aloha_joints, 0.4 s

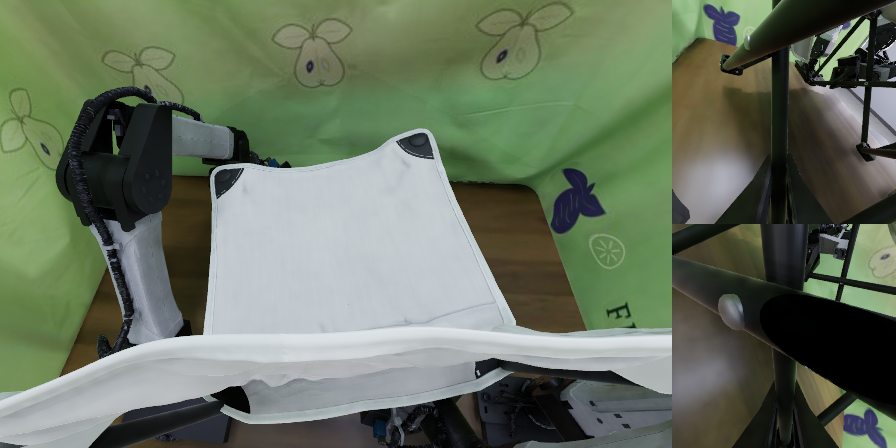R joints 120 85 30 -39 66 40, 44 -69 90, 80 44 -40, 57 -36 74, 13. L joints -5 125 75 -79 64 111, 269 125 89, -35 -87 -34, -91 24 33, 14. Camera -27 8 620, 50 8 -86, 8 -100 -4
[-0.092, 2.173, 1.313, -1.380, 1.119, 1.932, 0.15, 2.098, 1.480, 0.528, -0.685, 1.156, 0.704, 0.14]

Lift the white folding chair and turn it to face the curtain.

[-0.211, 2.198, 1.366, -1.330, 1.212, 1.848, 0.09, 2.244, 1.792, 0.807, -1.384, 1.161, 1.640, 0.08]
